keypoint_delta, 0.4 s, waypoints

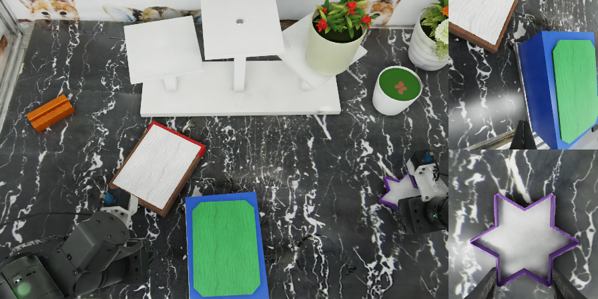R 376 807 258, -6 94 32, 98 0 19, 58. L -133 727 158, 46 81 36, 88 -46 -10, 0. Camera 836, -1 90 44, 100 1 0

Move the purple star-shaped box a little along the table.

R501510501516500504488499499 L500500500500500500500500499
